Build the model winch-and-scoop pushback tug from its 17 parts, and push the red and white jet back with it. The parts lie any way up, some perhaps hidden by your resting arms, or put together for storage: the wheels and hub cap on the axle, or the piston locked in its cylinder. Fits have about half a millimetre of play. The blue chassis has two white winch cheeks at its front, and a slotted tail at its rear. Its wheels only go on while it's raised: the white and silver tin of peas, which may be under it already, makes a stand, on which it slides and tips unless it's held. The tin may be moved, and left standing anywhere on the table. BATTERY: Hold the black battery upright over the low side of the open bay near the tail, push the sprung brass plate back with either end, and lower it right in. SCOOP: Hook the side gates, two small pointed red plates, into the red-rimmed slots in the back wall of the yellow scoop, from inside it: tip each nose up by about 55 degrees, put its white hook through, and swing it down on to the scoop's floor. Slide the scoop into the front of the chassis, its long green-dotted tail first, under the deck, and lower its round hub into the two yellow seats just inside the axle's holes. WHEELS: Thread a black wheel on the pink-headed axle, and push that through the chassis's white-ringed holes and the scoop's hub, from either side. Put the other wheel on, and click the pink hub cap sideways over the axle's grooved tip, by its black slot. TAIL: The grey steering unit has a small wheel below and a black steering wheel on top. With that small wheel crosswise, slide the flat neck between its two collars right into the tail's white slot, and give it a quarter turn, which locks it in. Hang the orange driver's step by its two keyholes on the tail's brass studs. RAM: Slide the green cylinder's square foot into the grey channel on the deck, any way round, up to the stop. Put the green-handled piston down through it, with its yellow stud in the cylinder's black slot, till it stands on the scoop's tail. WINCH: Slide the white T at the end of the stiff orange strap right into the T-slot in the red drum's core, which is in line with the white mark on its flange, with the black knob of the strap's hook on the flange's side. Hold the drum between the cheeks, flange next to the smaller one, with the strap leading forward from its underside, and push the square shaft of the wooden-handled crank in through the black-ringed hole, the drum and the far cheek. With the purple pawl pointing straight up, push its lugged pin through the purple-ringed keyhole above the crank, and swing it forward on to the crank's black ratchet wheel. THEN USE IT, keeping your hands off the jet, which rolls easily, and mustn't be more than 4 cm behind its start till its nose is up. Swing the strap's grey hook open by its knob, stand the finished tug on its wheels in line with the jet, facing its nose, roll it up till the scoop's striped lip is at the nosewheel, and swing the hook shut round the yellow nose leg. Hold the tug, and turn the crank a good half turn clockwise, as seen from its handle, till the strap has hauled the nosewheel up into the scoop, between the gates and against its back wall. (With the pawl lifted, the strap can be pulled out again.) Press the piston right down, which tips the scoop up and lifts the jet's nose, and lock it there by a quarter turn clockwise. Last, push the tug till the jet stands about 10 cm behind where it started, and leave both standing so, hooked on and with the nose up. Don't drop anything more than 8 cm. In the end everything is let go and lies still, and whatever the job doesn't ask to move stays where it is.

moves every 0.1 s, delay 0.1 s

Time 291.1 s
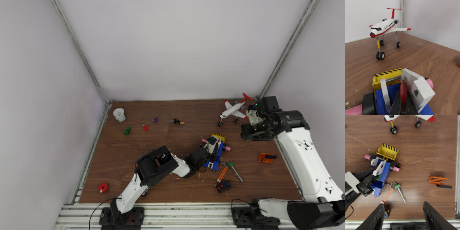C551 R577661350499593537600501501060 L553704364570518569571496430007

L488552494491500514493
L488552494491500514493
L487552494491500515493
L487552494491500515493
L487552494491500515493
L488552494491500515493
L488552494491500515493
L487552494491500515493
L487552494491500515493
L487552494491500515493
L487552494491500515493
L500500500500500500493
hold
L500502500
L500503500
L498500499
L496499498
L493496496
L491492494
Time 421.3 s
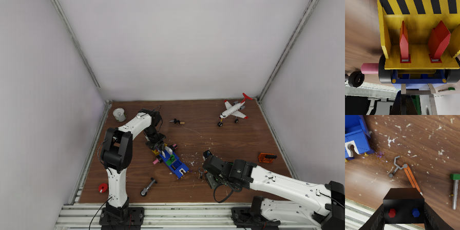C551 R532698320485593534588497547054 L476705350532587464575500566006

R417487544507483509490
R419488543507483508490
R433489536506485506490
R444490530505488505490
R462491520504491504490
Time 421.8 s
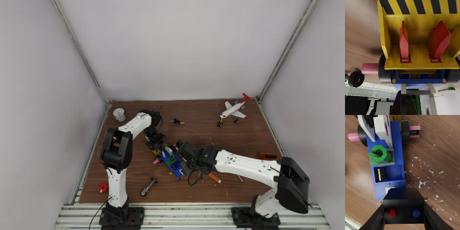C551 R506698333475591534579499561054 L476705350532587464575500566006

R473492515503493504490
R484493509502496503490
R489493507502498503490
R491493506502499503490
R492493506502499503490
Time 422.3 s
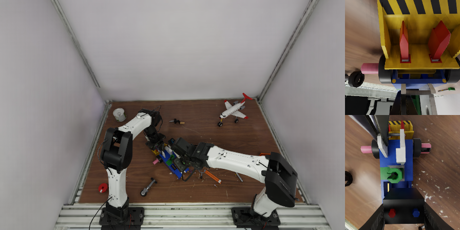C551 R500697336471590533575500566054 L476705350532587464575500566006

R492493505502499503490
R492493505502499503490
R493494505
R495496504
R497498502
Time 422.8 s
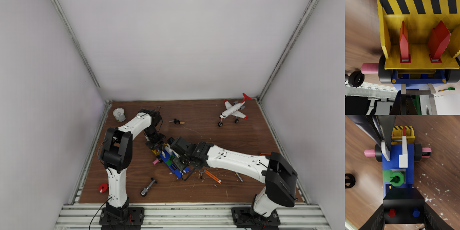C551 R498696337469588534574500567054 L476705350532587464575500566006

hold
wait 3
R500502500
R500504501
R500506501
R501508501499501499490
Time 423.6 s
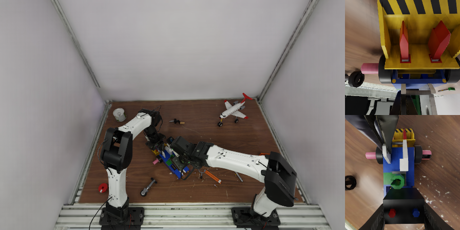C551 R497696338468588535574501567054 L476705350532587464575500566006

R502508501
R503507500
R503504499
R502503499
R502503499
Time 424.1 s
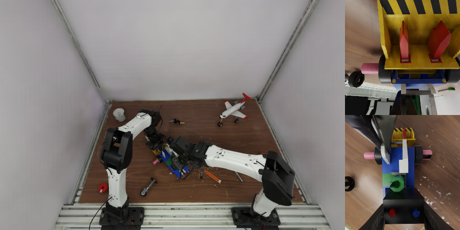C551 R497697338469589534575500567054 L476705350532587464575500566006

R502503499
R502503499
R502503499
R502503499
R502503499
R502503499
R502502499
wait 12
R500500500
R500501500
R500502500
R500503500
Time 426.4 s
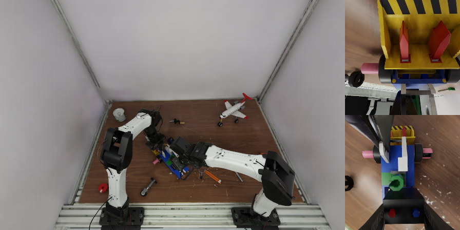C551 R498698338469589534575500566054 L476705350532587464575500566006

R499504501
R499504501
R499504501
R499504501
R499503501
